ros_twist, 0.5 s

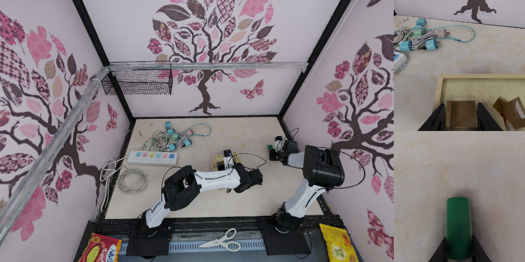R 404 -403 18, 69 -4 -72, -6 -100 0, 28. L 264 -49 152, 85 23 -48, 25 -97 -3, 39. Camera -139 85 884, 65 -1 -76, -2 -100 -1

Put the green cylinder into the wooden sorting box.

right_twist: {linear: {x: -0.050, y: 0.049, z: 0.075}, angular: {x: 0.09, y: 0.13, z: -0.15}}
right_gripper: {position: 0.000}
left_twist: {linear: {x: 0.000, y: 0.042, z: 0.056}, angular: {x: 0.00, y: 0.00, z: 0.03}}
left_gripper: {position: 0.052}
